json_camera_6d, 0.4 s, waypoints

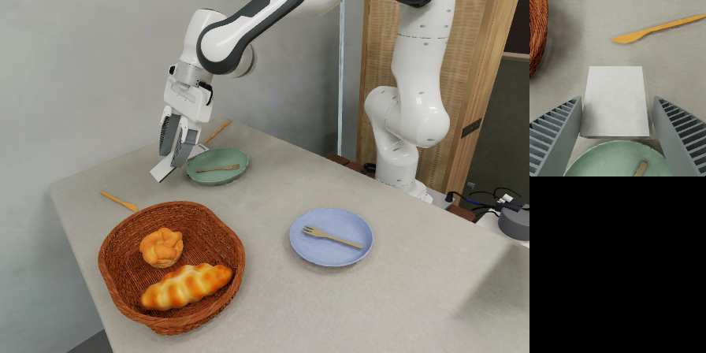R -252 -52 853, -34 90 27, -60 -43 68, 72. Camera 514, -11 -82 -56
{"arm": {"position": [-0.252, -0.052, 0.853], "rotation": [-0.724, -0.074, -0.685, -0.598, -0.427, 0.678], "gripper": 0.072}}

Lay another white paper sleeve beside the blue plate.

{"arm": {"position": [-0.167, -0.033, 0.818], "rotation": [-0.798, 0.392, -0.458, -0.597, -0.411, 0.689], "gripper": 0.068}}
